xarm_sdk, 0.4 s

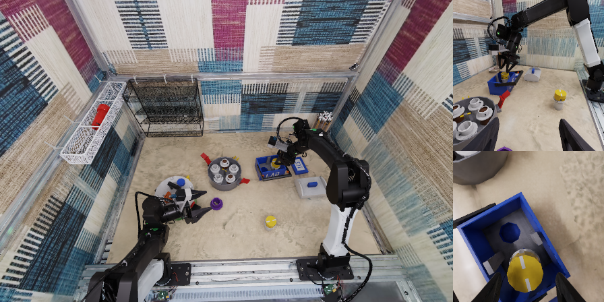R 459 -200 107, 24 45 -86, 92 -38 5, 57. L 208 137 195, 31 -95 0, -95 -31 0, 65. Camera -113 60 882, 63 -1 -78, -3 -100 -1
right.set_servo_cartesian([459.2, -199.9, 107.1, 176.4, -30.5, 69.4])
right.set_gripper_position(518)
left.set_servo_cartesian([207.7, 137.5, 195.5, -53.8, -89.8, 161.9])
left.set_gripper_position(599)

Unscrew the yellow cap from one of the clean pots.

right.set_servo_cartesian([458.7, -200.0, 107.6, 176.5, -31.4, 56.1])
left.set_servo_cartesian([207.7, 137.5, 195.5, -41.1, -89.9, 149.2])
left.set_gripper_position(608)
